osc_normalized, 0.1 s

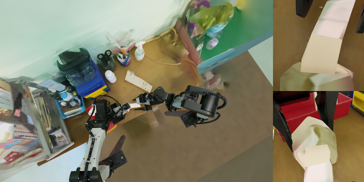R 234 3 43, 26 92 -30, 95 -30 -9, 54. L 244 88 37, 2 -58 -81, -100 -2 -1, 55. Camera 189 23 928, 13 -7 -99, -48 -88 0

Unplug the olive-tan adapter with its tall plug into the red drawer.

[-0.016, -0.048, 0.068, 0.003, -0.006, -0.001, -0.15, 0.000, 0.000, 0.000, 0.000, 0.000, 0.000, 0.69]
